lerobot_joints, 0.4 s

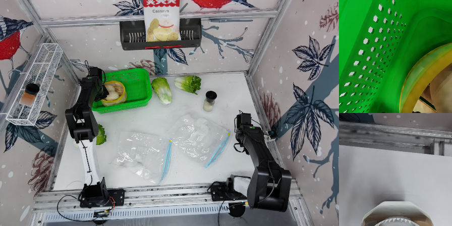R joints -10 69 41 -50 35 72, 193 -437 84, 7 -59 -80, -99 -10 -1, 48. L joints 4 138 124 -55 -13 -25, 551 387 61, 32 26 -91, 53 -85 -6, 24. Camera -141 -18 969, 53 -1 -85, -4 -100 -2
{"right_j1.pos": -10.1, "right_j2.pos": 68.8, "right_j3.pos": 40.7, "right_j4.pos": -50.2, "right_j5.pos": 34.7, "right_j6.pos": 71.5, "right_grip.pos": 51, "left_j1.pos": 3.9, "left_j2.pos": 138.1, "left_j3.pos": 124.2, "left_j4.pos": -54.9, "left_j5.pos": -13.0, "left_j6.pos": -25.0, "left_grip.pos": 26}

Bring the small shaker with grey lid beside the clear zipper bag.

{"right_j1.pos": 3.9, "right_j2.pos": 66.4, "right_j3.pos": 46.8, "right_j4.pos": -58.2, "right_j5.pos": 35.0, "right_j6.pos": 71.0, "right_grip.pos": 4, "left_j1.pos": 3.7, "left_j2.pos": 138.1, "left_j3.pos": 124.2, "left_j4.pos": -54.7, "left_j5.pos": -13.0, "left_j6.pos": -25.0, "left_grip.pos": 26}
